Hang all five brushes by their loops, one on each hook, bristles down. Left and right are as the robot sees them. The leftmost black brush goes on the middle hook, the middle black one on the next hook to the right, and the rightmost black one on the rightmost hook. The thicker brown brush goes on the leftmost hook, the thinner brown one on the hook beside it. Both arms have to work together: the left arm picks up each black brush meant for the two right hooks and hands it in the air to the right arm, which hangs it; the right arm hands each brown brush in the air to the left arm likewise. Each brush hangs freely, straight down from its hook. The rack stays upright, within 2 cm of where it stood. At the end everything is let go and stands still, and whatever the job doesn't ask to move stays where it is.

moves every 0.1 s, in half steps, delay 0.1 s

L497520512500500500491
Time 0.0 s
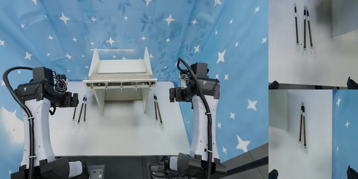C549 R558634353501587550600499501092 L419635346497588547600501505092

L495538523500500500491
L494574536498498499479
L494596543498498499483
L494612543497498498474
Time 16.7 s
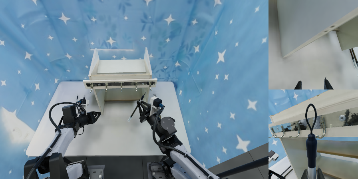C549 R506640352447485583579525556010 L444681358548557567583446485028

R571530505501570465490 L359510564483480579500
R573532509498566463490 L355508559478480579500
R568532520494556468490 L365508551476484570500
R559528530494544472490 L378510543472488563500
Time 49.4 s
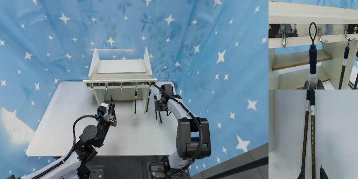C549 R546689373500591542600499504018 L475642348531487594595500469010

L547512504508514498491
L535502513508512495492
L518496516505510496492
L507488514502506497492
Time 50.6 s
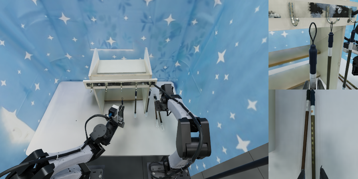C549 R546689373500591542600499504018 L485650351541488590591503459010

L497474501504500493492
L497484501
L500494500
hold
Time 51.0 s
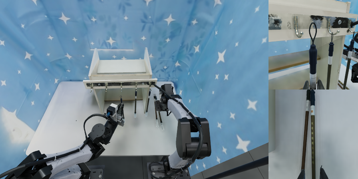C549 R546689373500591542600499504018 L485646351541483590591500459010

hold
R500518500493500500500 L500502507
R500536500488500500500 L498504515
R501556498483500501500 L497508519
R503566495481500500500 L500512522
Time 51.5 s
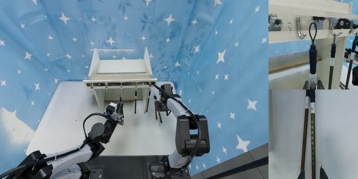C549 R546693373500592538600499504018 L484646352540483590591500460010

R503562495483500501500 L502512520
R502556497486500500500 L503510521
R501542498490498501500 L502510520
R500536500492498502500 L503508518
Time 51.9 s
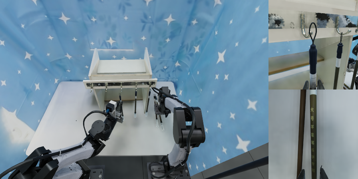C549 R546704371500596526600499504018 L483647356540483590592500460010

R501526503 L503508514
R500520504497498501500 L504506512
R499514502 L505506510
R499512502499500502500 L504506509
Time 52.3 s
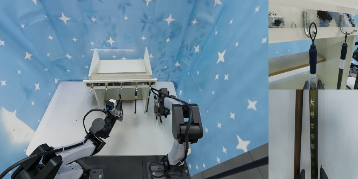C549 R546708371500597522600499504018 L483647359540484590591500459010

R501506503 L503506507
R501504503 L502506504
R500502504 L503506502
R500502504 L503506502
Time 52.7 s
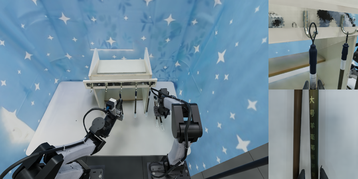C549 R546709370500598521600499504018 L483647359541484590591500459010

R500502504 L503506502
L502506501
hold
hold
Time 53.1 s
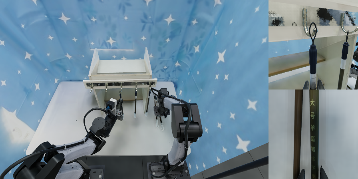C549 R546709371500598522600499504018 L483648359541484590591500459010

hold
hold
L502502501
L503502502
L504502505
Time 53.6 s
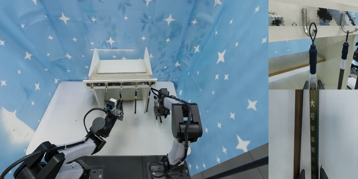C549 R546709371499597522600500504018 L483648360541484590591500459010

L506498506499500502492
L506496506
L506496506
L506502506
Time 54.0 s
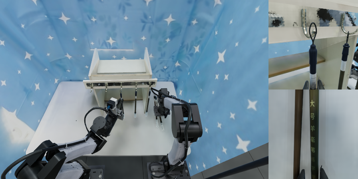C549 R546709371499597522600500504018 L484648360541484590591500459010

L506504509
L504506509
L501508510
L498506511
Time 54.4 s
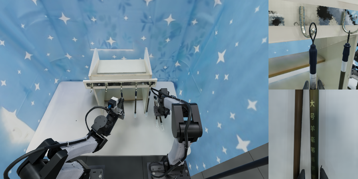C549 R546709371499597522600500504018 L484648362541485590591501459010

L498504511
L500504512
L500504512
L501504510501500498492
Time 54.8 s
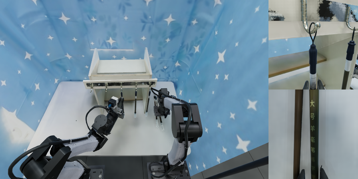C549 R546709371499597522600500504018 L484650363541485590591501459010

L501502510
L500502507
L500500504
hold
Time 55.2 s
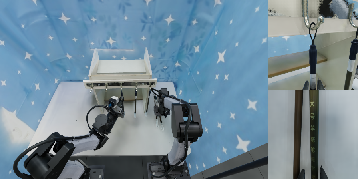C549 R546709371499597522600500504018 L484651365541485590591501459010

hold
hold
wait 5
R501502498498500499491 L500502500500500500514
R499502497498500499491 L500504500500500500506
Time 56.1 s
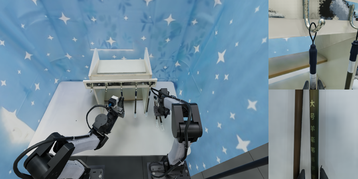C549 R546709371499597522600500504015 L484650365541484590591500459011

R501500498500500500487 L500504500500500500516
R501500498500500500489 L500506500499500502510
R499500497500500500490 L500506500499500502507
R499500497500500500490 L500506500
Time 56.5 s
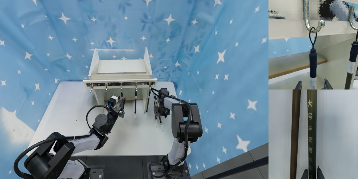C549 R546709371499597522600500504010 L484650365541484590591500459028

L500506500
L500506500
L495506492
L494506484
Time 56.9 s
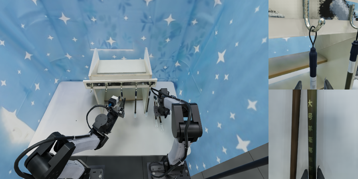C549 R546709371499597522600500504010 L484650365541484590591500459028

R500486500503500499490 L483504463498500499506
R500472500507500500490 L474500443498502499506
R500438500512500500490 L472492428496516488510
R499406502516500501490 L480488421493532477508
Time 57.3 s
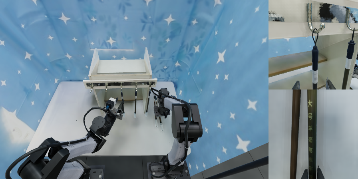C549 R546709370499598522600500504010 L481649360541483590591500458035

R501396491518500502490 L500486436486550470512
R500402481518500505490 L519486455480564464509
R499392461525504513490 L529486462473574464512
R494384439532508525490 L532478457472582463509
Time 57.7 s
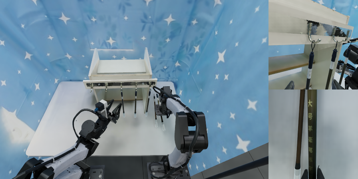C549 R546696366499596527600500504010 L478644353555478581580484442051

R483376437545512538490 L527458443470586465512
R472372447554512549490 L521446433471590467509
R464380456557510555490 L519432418469592478505
R456382465559504559490 L520426409467596488500
